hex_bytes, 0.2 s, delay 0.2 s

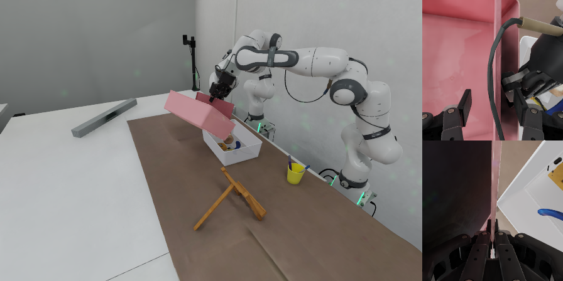R 43 531 1059, 2 50 -87, 47 76 45, 4. L 20 421 1082, -46 89 -2, 68 37 64, 54. Camera 727, 0 53 85, 100 0 0

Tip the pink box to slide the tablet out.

800800800800800800FFF7F37F47F68197FB7FED4B
